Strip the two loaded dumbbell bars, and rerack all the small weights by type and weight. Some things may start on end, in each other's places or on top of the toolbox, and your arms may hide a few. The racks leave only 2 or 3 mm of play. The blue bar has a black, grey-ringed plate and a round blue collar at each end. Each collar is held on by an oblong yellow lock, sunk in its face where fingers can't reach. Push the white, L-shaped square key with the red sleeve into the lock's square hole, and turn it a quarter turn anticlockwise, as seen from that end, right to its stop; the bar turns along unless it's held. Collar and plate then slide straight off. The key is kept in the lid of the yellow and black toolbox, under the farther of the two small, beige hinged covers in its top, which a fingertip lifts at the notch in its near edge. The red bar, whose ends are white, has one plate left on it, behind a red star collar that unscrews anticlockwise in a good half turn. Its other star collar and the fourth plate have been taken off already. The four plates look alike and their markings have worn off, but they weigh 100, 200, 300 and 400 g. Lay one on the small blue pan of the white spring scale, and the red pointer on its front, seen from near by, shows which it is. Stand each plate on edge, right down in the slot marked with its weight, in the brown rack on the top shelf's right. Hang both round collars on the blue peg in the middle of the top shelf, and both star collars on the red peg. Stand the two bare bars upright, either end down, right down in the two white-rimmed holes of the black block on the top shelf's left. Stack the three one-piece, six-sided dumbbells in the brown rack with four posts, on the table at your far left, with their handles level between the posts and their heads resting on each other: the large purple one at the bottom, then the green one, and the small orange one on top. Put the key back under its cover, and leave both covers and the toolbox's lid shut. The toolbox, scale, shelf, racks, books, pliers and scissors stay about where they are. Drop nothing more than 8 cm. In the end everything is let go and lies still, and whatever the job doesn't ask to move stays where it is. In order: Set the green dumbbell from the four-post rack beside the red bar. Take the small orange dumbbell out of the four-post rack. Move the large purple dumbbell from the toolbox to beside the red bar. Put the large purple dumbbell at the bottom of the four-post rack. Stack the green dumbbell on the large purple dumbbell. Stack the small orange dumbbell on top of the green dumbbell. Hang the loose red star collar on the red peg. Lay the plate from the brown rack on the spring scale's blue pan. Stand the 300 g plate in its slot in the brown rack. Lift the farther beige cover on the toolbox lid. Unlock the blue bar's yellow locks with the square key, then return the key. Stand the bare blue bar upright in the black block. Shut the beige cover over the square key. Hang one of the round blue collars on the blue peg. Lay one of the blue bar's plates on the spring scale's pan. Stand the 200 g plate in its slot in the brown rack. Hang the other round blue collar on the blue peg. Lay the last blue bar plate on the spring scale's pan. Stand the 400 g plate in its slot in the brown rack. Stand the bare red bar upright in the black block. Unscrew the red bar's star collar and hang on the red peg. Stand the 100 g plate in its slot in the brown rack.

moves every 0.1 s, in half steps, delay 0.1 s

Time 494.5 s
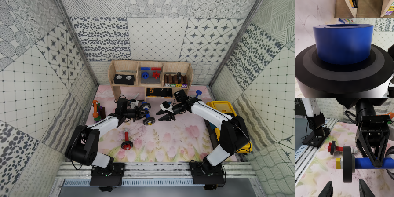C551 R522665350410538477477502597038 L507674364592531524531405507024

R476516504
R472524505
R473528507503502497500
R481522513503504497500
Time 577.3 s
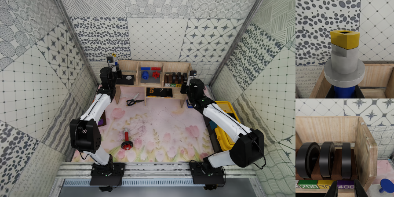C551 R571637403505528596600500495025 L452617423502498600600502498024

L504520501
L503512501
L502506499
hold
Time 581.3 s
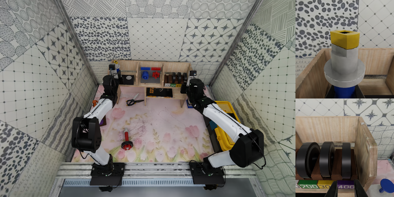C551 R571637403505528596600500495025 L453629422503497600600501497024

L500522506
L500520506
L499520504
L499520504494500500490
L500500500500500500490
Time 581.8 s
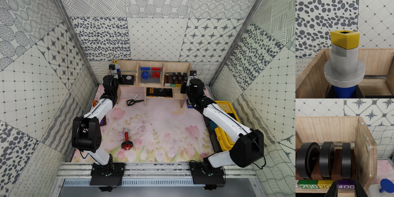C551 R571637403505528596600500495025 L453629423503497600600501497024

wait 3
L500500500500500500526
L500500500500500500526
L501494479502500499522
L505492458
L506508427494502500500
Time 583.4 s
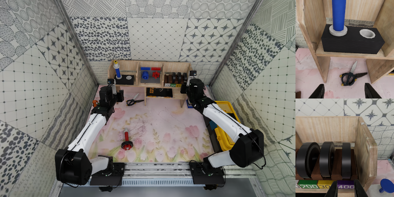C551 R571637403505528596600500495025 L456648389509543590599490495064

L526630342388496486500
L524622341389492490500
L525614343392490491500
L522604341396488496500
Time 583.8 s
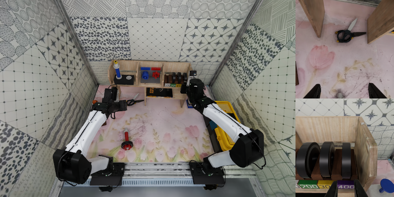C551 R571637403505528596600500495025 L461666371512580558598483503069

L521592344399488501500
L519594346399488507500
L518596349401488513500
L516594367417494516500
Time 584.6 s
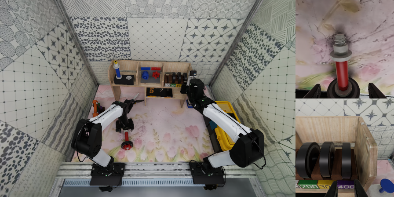C551 R571637403505528596600500495025 L468700340503599485599499516069

L496500474492498502500
L496494476492498502500
L495492470489498504500
L494492468489500504500
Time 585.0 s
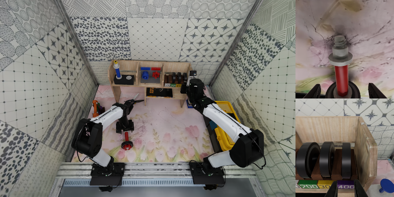C551 R571637403505528596600500495025 L468701341504599487598498517070

L491492467487500504500
L491492467487500504500
L491492471489498504500
L493494479492500502500
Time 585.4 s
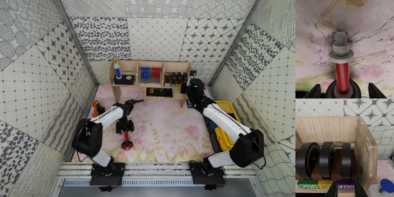C551 R571637403505528596600500495025 L468701339503599484598500517070

L496494487
L498496492
hold
hold
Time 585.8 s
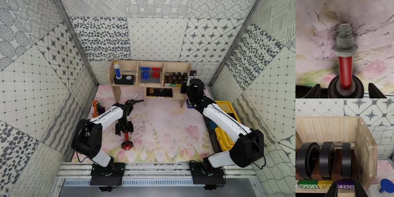C551 R571637403505528596600500495025 L467700336502598482598501517070

hold
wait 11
L505510503501498497500
L508522504503496497500
L508534498
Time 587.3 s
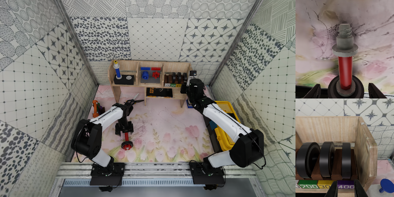C551 R571637403505528596600500495025 L468702336503598482598501518070

L507536496499496498500
L505534496
L506530500
L504530499
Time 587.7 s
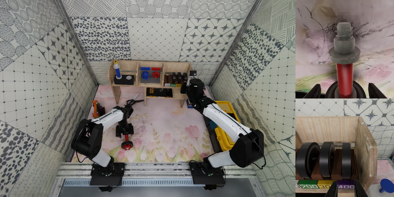C551 R571637403505528596600500495025 L468706335504598482598499518070

L504528499
L504526499
L504524499
L501524497
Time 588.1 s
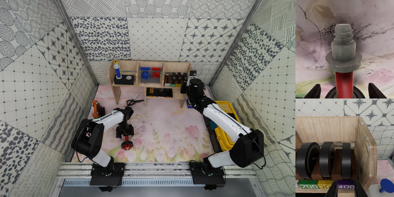C551 R571637403505528596600500495025 L468709334504598483598499518070

L501524497
L501520497
L502514499
L500510500
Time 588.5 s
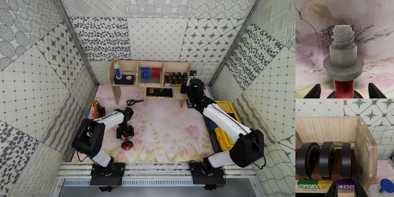C551 R571637403505528596600500495025 L468711334504599484598499518070

L499510498
L499510498494496502500
L499510496494496502500
L499506498
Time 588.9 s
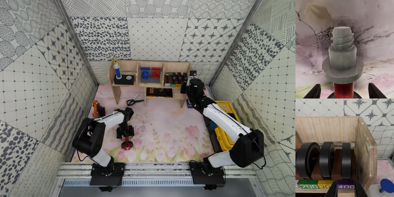C551 R571637403505528596600500495025 L468712334504598483598499519070

hold
hold
hold
L499498496498500501460
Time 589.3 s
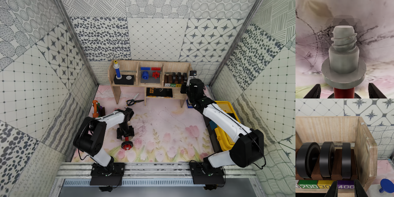C551 R571637403505528596600500495025 L468712334504598481598500520070

L498496492497500503460
L499472498500500500460
L502446506506500498469
L502430506504502499475
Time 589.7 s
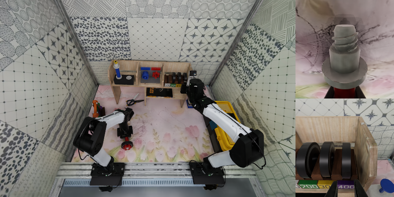C551 R571637403505528596600500495025 L468712333504598481598500520026

L501420504502502499475
L498428494498502501475
L495438485
L494454481
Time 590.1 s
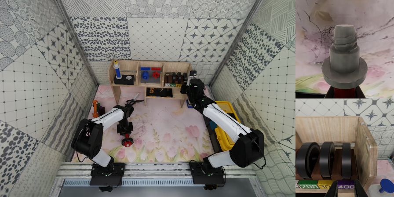C551 R571637403505528596600500495025 L469704336505598483598499520026

L494464483
L496472489
L497474490
L498476494
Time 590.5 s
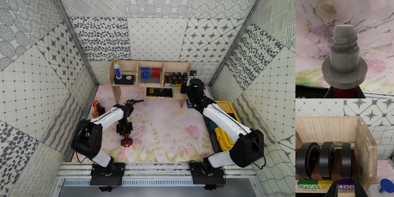C551 R571637403505528596600500495025 L469702335504598480598500520026

L498476494
L499478496
L499486498
L499496498
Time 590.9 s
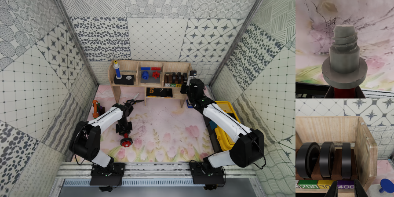C551 R571637403505528596600500495025 L468698334504598482598500520026

hold
hold
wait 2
R493494485512506517500 L520500517510484484490
R486486471521514533500 L542498531519468469490
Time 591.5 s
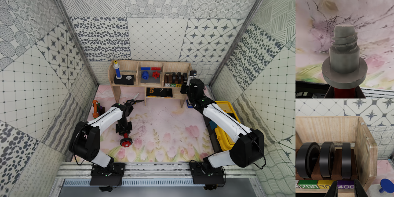C551 R571637403505528596600500495025 L469698334504598481598500520026

R464502434529516551500 L568478554535454440490
R451508409534518567500 L584458571546444422490
R441518391533516576540 L592440584553448409490
R443520390532514580540 L599426592555456404490
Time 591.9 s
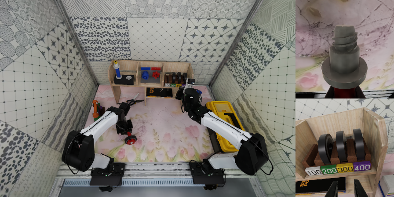C551 R559643389500519598597525495044 L477694339533594505587468538026

R446522393527512584535 L599418590554470400490
R450526392524510587516 L598406594557482397490
R447536395518506589508 L595404591556494400490
R443550396514504588500 L594402587556506402490
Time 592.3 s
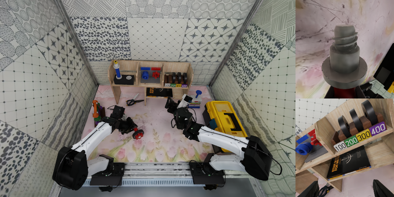C551 R546650372493510599584554500079 L486690346561575526563434541026

R443552396508504590500 L589402578556516408490
R443556396504502589500 L581406568556524414490
R447552395498502591500 L580404564553530424490
R453550395494504592500 L579398561555536430490
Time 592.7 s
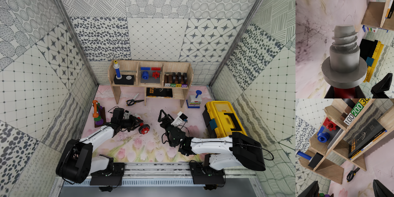C551 R530660351483503598552585507079 L498688355584544532535411530026

R441554395490502585500 L569396551554536438490
R430560394487500576500 L557396538554534447490
R434556420488500559500 L538396527550526461490
R436544445490500545500 L524400515547518470490
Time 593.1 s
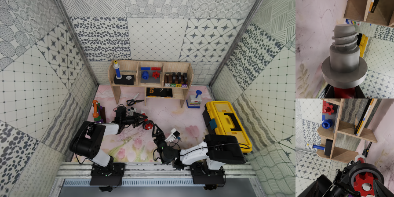C551 R517669334476501597524597505079 L505686361593526527520405523026

R474522498493506530500 L517414507541514478490
R500510532495508516500 L511434503532512483490
R514504536498508507500 L509444501529510486490
R511504526 L508448504527508487490
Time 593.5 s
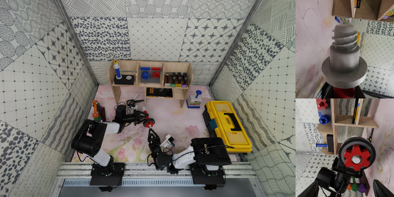C551 R512672332477501597507600501079 L507681362595518525514402515026

R502504508 L506452506525506488490
R498504501 L504458507524504490490
R498506501 L502468508521502493490
R498506501 L501478508515500495490
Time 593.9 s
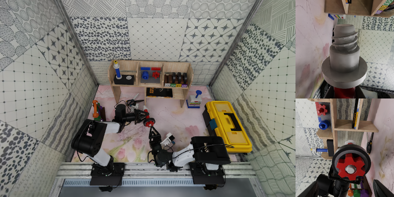C551 R513672334480500598505600501079 L508676362597513522511401509026

R498506501 L500486506511498496490
R499506503 L500492506508498498490
R501506502 L499496504506496500490
R501506502
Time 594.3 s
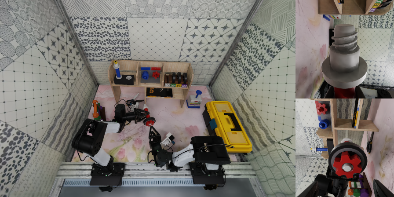C551 R512672334479500598506600501079 L508674363597509523509400503026

R503504501
R503504501 L499502503
hold
hold
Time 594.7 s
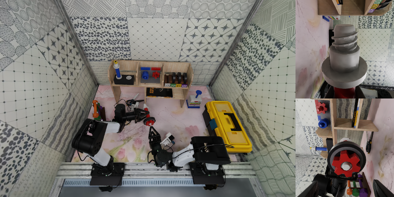C551 R512672334478501598507600501079 L508674363597509523509400503026

hold
hold
L499502496
L499502496
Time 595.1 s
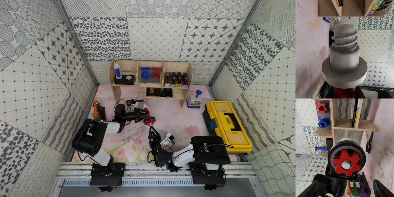C551 R512672334478501598507600501079 L508674363597509524509400502026

R499504504496496514500 L499502496
R496506508493494530500 L499502496
R497514518489494537500
R502520527488494542500
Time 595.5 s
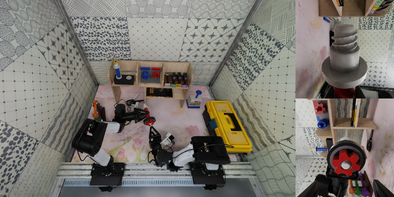C551 R512673334477501597500600499079 L508674363596510524509400503026

R498516534490496539500
R490508535492496534500
R486502521494496527500
R483498518497496518500
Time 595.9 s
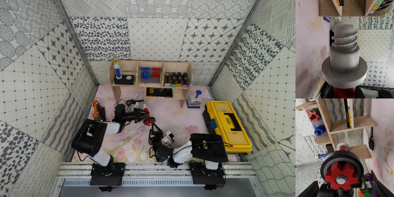C551 R514675341477502597482598494079 L508674363596510524510400503026

R481496519499496511500
R481498519500496506500
R484498516
R485498513
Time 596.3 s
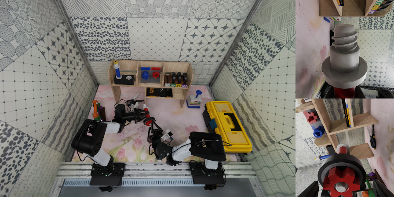C551 R512675343476502597478597493079 L508674363596510524510400503026

R485500511
R486500509
R489500504
R492492502501500502460
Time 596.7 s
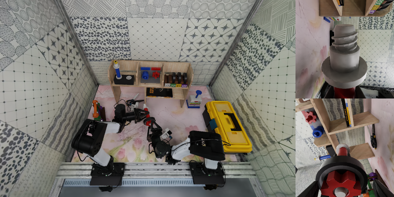C551 R512675345475502597478597493079 L508674363596510524510400503026

R492486502499500504460
R492488502501500504460
R494492500501498502460 L502494499
R494492500500498500460 L502492499
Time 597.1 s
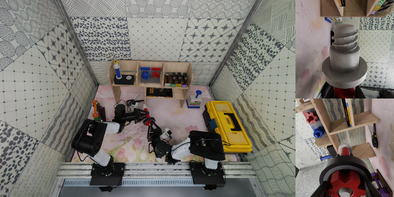C551 R511675345476501597476597493053 L508675363596511525510401503026

R494492500500498500460 L502492499
R494492500 L502494499
R494492500 L502494499
R494492500 L502494499
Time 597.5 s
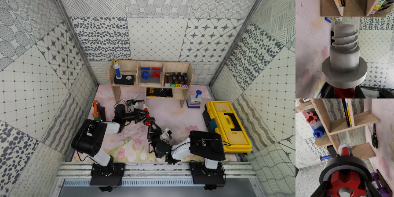C551 R511674345476501597476597493053 L508675363596511525510401503026

R494494500 L502494499
R494494500 L502494499
R494494500 L502494499
R494494502 L502496499
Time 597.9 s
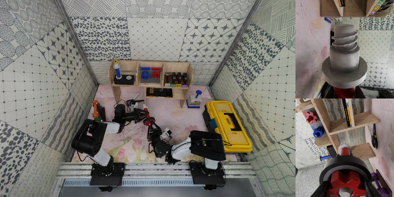C551 R511674345476502597477597493053 L508675363596510525510401503026

R496496501 L504496499
R496496499 L504496499
R496496499 L503498497
R496496499505498484490 L503498497
R497496499510500467490 L503498497
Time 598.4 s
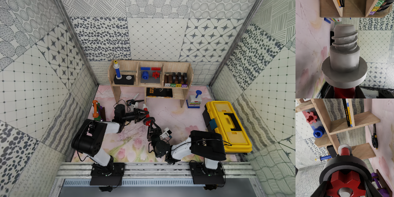C551 R511674345476502597477597493053 L508675363596510525510401503026

R496496495520498432490 L503498497
R496498493526498405490 L503498497
R498498494534500378490 L503498497
R498500492538500359490 L503500497
